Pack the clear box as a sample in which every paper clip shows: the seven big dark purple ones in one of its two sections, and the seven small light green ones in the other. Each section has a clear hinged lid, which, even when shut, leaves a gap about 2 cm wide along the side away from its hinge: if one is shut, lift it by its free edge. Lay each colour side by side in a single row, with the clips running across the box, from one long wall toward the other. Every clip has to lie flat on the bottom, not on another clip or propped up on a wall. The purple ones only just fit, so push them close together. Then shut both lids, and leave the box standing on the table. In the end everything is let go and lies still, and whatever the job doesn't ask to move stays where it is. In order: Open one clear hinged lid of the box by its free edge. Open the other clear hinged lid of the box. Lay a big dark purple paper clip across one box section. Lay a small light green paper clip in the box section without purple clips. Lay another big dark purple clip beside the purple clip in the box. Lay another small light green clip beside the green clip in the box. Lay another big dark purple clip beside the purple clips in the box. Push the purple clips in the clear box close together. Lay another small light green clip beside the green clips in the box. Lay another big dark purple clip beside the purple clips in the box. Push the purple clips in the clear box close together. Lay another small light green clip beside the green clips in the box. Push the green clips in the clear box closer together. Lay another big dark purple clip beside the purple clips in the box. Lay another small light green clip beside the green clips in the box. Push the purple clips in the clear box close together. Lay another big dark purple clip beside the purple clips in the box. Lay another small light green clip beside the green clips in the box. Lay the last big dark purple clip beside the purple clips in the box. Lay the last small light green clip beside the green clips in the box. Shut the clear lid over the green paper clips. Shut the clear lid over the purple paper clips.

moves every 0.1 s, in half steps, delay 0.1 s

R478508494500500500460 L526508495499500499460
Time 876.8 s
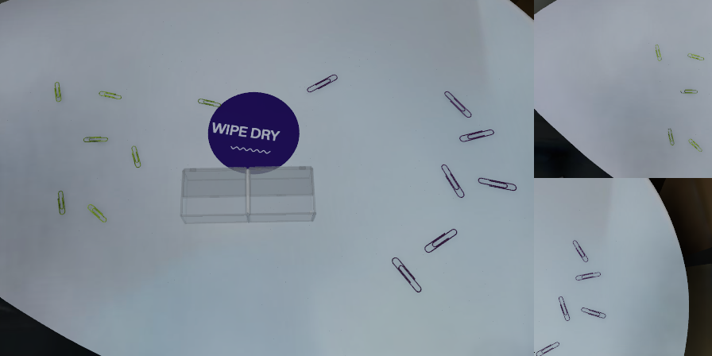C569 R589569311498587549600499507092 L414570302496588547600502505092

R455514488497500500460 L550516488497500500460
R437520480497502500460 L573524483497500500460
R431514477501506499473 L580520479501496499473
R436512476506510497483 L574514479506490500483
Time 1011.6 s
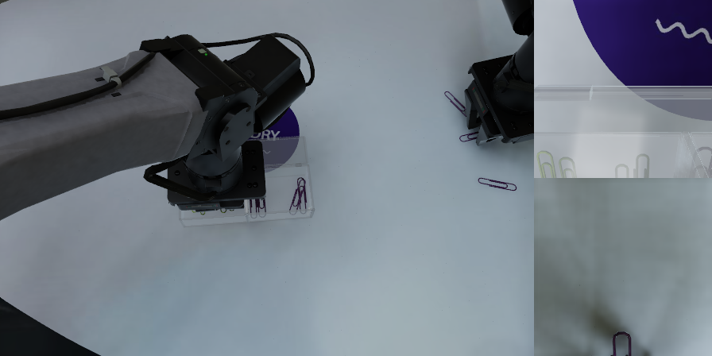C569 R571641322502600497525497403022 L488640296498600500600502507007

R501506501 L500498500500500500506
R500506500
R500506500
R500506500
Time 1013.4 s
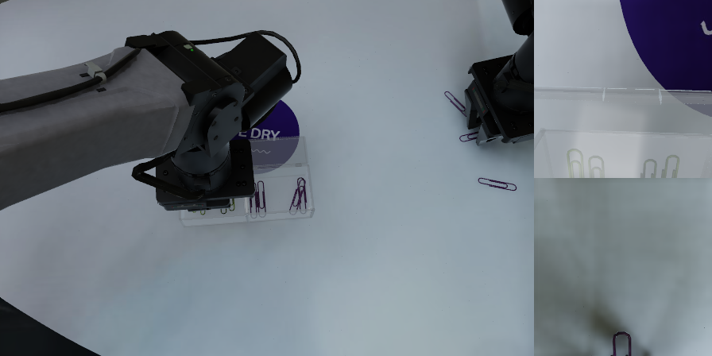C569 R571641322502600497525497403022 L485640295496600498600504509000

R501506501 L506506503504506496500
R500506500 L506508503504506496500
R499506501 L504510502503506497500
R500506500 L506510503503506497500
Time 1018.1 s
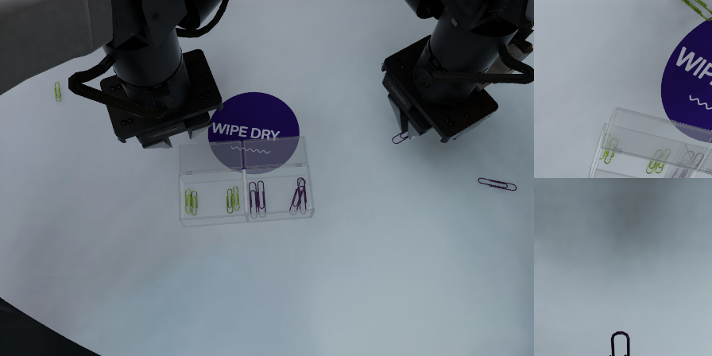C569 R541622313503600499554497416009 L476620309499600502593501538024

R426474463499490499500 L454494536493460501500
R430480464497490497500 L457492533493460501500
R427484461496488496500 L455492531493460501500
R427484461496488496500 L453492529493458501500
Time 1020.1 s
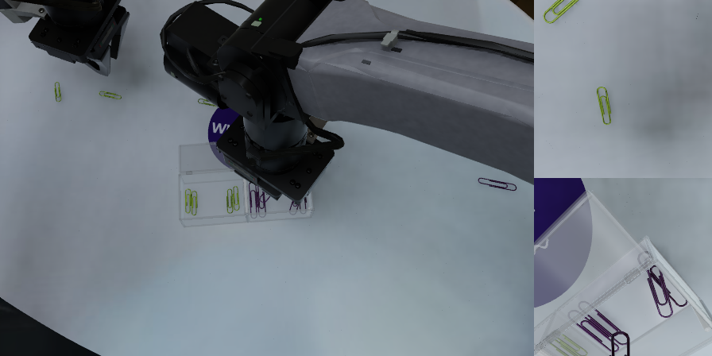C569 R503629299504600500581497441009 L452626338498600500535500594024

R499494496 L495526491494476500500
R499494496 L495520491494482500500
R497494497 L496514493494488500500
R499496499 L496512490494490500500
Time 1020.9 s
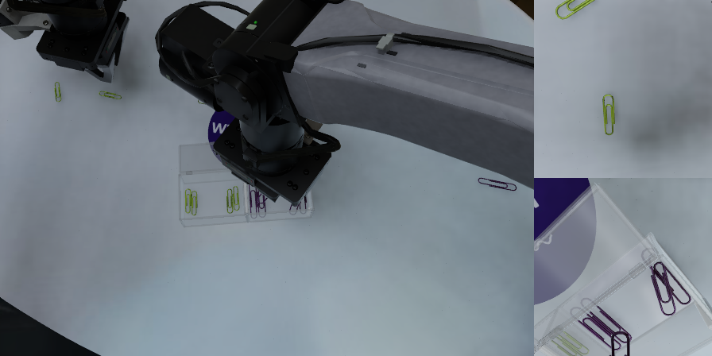C569 R502629299504600500582497442009 L451630337498600499524501597024

R504500496
R504500496
hold
hold
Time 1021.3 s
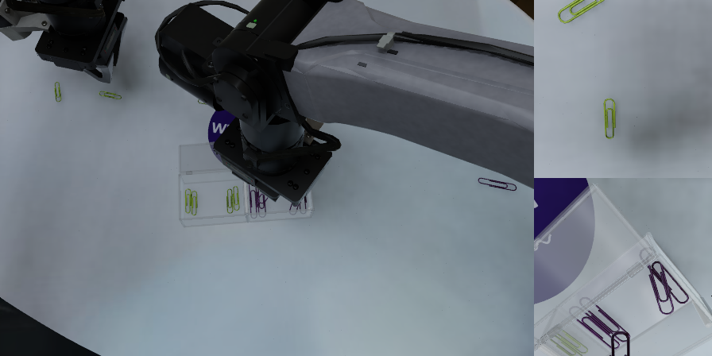C569 R502629298504600500582497442009 L451630337498600499523502597024

hold
hold
R497506503 L496512496
R494514506 L490526493
R494524506 L487538495
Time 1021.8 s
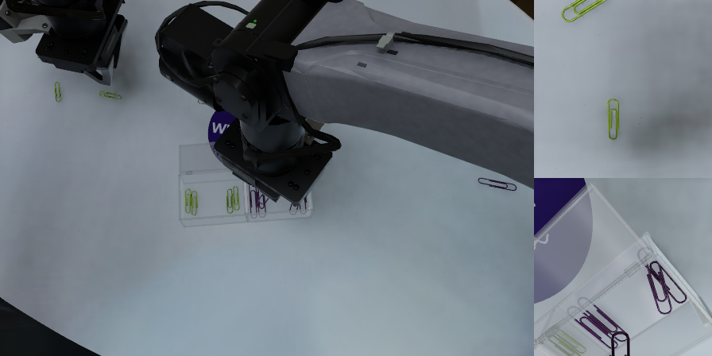C569 R503629298505600500582496442009 L451631336498600497523503597024

R494530506 L490540507
R494522506 L495524518510502499500
R493526507503486506500 L501522521510502499500
R494532506503472506500 L502522520510502499500
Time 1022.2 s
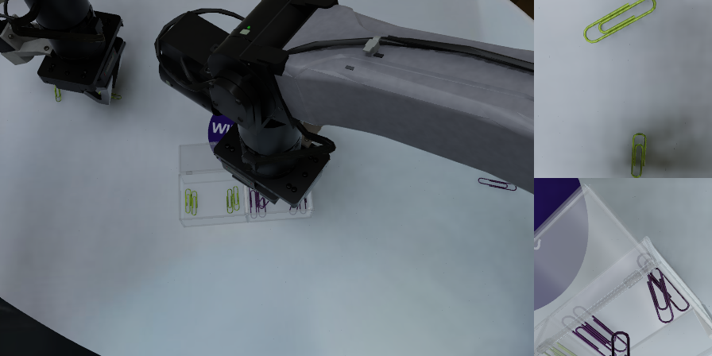C569 R503632298506600499582494443009 L449637334498600495521506598024

R496530504501474504500 L501520516507504499500
R494526506501470504500 L501522513
R493524507503470506500 L502520514506502500500
R494524506501468504500 L501522513
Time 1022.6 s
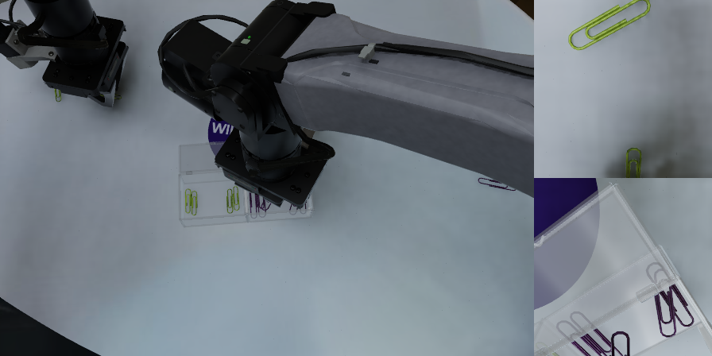C569 R503634298506600499588495453009 L449640334498600496521504598024

R496524504501474504500 L501518513
R494522506501474504500 L501512513
R496522504501474504500 L501510513
R496522504501472504500 L501510513
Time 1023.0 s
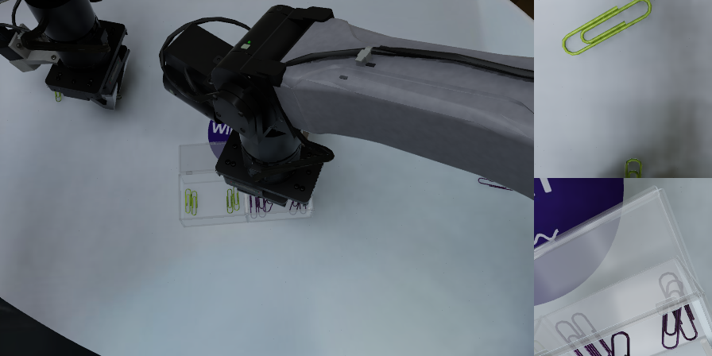C569 R503635298505600500594495465009 L449642334498600496522504598024

R496522504501470504500 L501510513
R496522504501470504500 L501510513
R496522504501468504500 L501510513
R496522504501468504500 L501510513
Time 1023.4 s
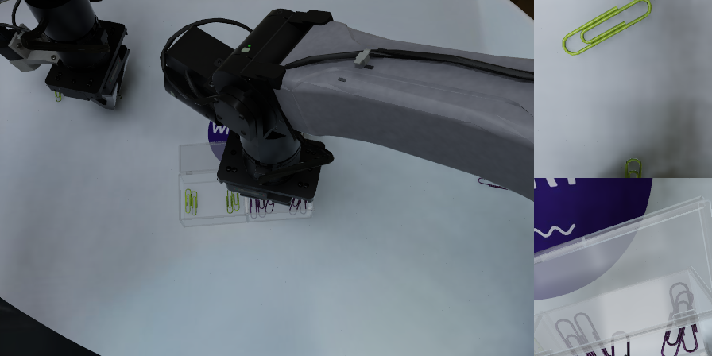C569 R503636298505600500598495479009 L449642334498600496521504598024

R496522504501468504500 L501510513
R496522504500462503500 L501510513
R496520504500454503500 L501510513
R496518504501464504500 L501510513
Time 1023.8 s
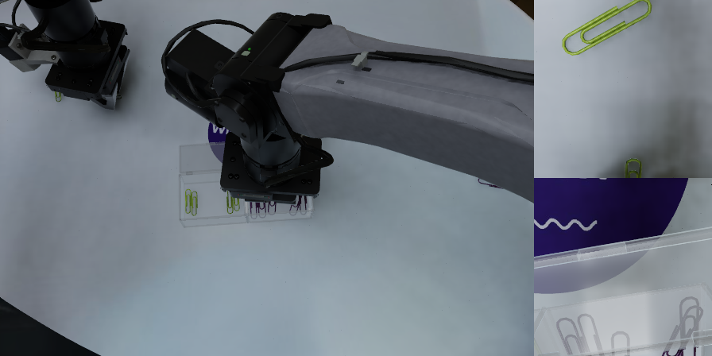C569 R503637298505600501600495495009 L449642334498600496521504598024

R496514504501478504500 L501510513
R496514504503488506500 L501510513
R496512504501494504500 L501510513
R496512504501496504500 L503510511
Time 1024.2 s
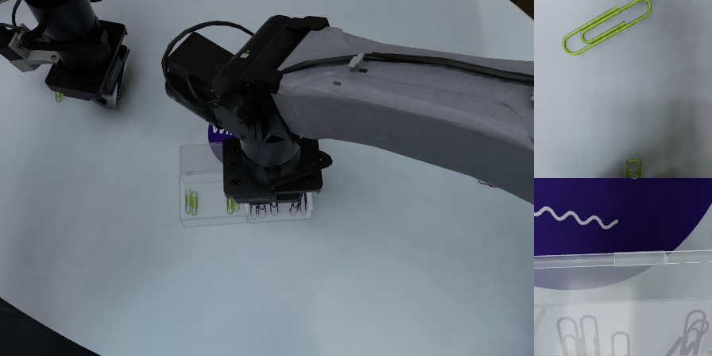C569 R503638298505600501600495507009 L449642334498600496521504598024

R494510506 L501510510
R496510504 L501508510
R496506504 L503508509
R496502504 L503508509
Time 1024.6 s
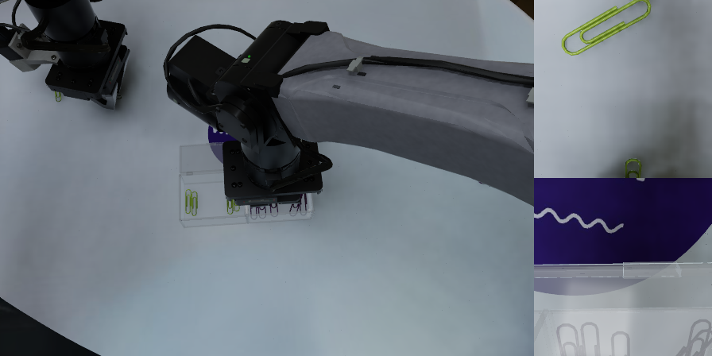C569 R503639298504600501600496508009 L449642334498600496522504598024

R497500503 L503508509
L503508509
L503508509
L503508509
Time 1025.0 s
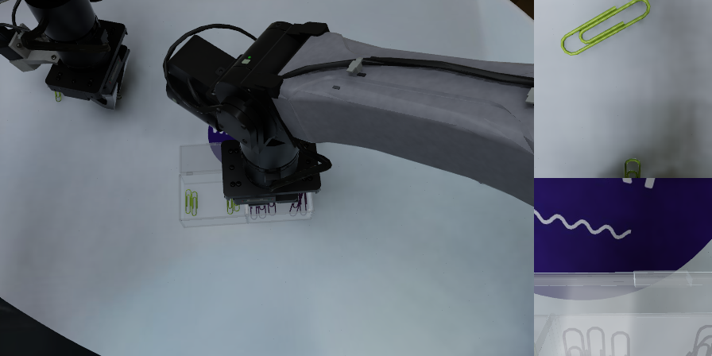C569 R502639298503600502600497508009 L449642334498600496522504598024

L503508509
L503508509
R500500497500500500506 L503508509503502500483
R500500497500500500506 L501506507501502499483
L501506501500502500493
L500506494
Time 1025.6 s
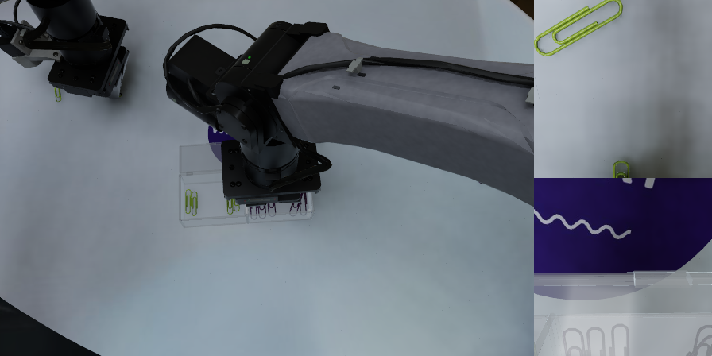C569 R502639298503600502600497508014 L449642336499600499522501598007

R500488500 L499492496
R500476500 L500476494
R513472502502502490486 L500448494
R522468506502502482486 L500424494497502500506
